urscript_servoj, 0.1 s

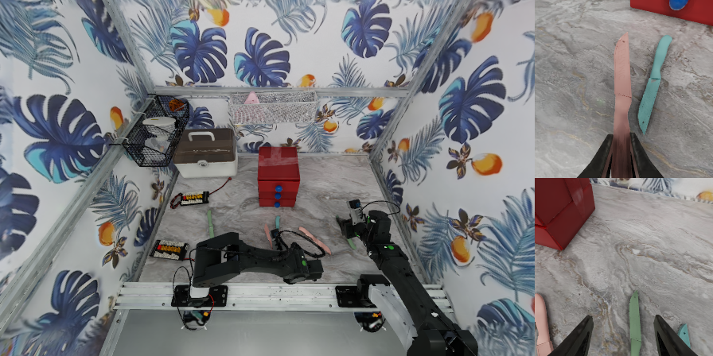R joints 0 42 20 -13 -13 -12, 269 -270 112, 79 21 -57, 28 -96 4, 57. L joints -83 109 71 -63 -41 -105, 148 24 61, 64 23 -74, 32 -95 -2, 18. Camera -127 56 862, 63 0 -77, 0 -100 0
servoj([-0.0009, 0.7406, 0.3495, -0.2285, -0.2240, -0.2007]) # right
rq_move(98) # right
servoj([-1.4412, 1.8975, 1.2343, -1.0956, -0.7210, -1.8340]) # left
rq_move(204) # left

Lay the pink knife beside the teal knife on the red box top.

servoj([-0.1582, 0.7353, 0.2600, -0.2604, -0.3467, -0.3017]) # right
servoj([-1.4101, 1.8024, 1.2991, -1.1961, -0.7196, -1.7562]) # left
rq_move(255) # left
